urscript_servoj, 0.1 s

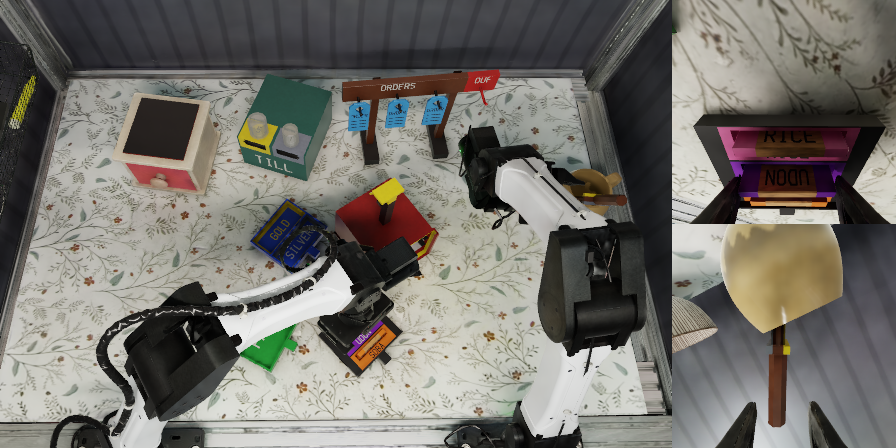R joints 7 117 83 -59 73 -60, 388 -415 148, 10 -95 -31, 90 -4 42, 33. L joints -58 121 90 -57 8 -102, 192 -47 36, -11 -9 -99, 69 -73 -1, 63. Camera 1 2 928, 40 -1 -92, -1 -100 1
servoj([0.1151, 2.0477, 1.4433, -1.0250, 1.2691, -1.0422]) # right
rq_move(162) # right
servoj([-1.0178, 2.1092, 1.5631, -1.0026, 0.1419, -1.7800]) # left
rq_move(80) # left

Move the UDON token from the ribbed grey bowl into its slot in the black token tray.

servoj([0.1151, 2.0477, 1.4433, -1.0250, 1.2674, -1.0422]) # right
rq_move(161) # right
servoj([-1.0184, 2.0996, 1.5624, -1.0008, 0.1394, -1.7779]) # left
rq_move(109) # left
